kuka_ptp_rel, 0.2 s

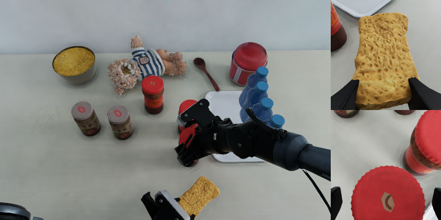R joints 41 93 -49 15 17 -14, 294 -48 126, 42 36 -83, 64 -77 -1, 93. L joints -88 103 -23 -47 -46 15, 134 -27 75, 56 -63 -54, -75 -66 0, 44. Camera 12 24 702, 55 0 -84, -1 -100 0

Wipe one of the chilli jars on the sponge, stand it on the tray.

R: PTP_REL {A1 0.07, A2 0.07, A3 -0.18, A4 0.03, A5 0.19, A6 0.53}
R: GRIP(53.3)
L: GRIP(0.0)
